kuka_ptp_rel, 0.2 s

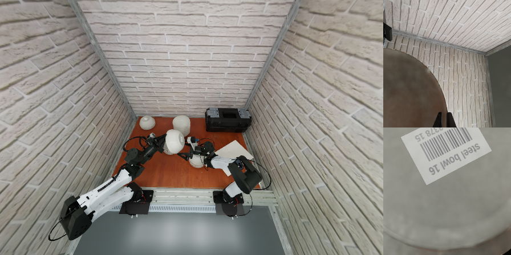R joints 36 88 33 62 -48 14, 246 21 233, 12 99 8, 98 -10 -16, 93. L joints -33 49 28 37 9 -112, 259 102 352, 70 -66 27, 5 42 90, 4. Camera -112 -50 877, 64 0 -77, 1 -100 1

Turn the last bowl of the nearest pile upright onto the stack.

R: PTP_REL {A1 -3.64, A2 -0.99, A3 -2.54, A4 -2.00, A5 -3.93, A6 -1.07}
L: PTP_REL {A1 2.17, A2 1.04, A3 5.29, A4 -2.53, A5 4.44, A6 6.68}
L: GRIP(0.0)
